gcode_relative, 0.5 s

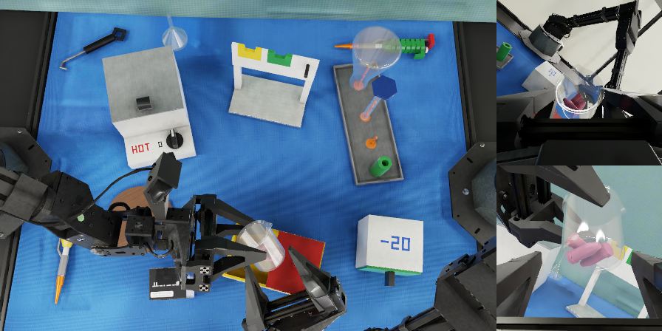R -141 -33 165, 77 49 40, 33 -85 42, 66. L -110 -12 195, -2 -100 -7, -73 -3 68, 47. Camera -180 4 819, 27 0 -96, 3 -100 1

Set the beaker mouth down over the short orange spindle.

T1 G91 G1 X6.9 Y4.4 Z3.4 A0.0 B0.0 C0.0 S66.3
T2 G91 G1 X0.0 Y0.0 Z0.0 A0.0 B0.0 C0.0 S3.4
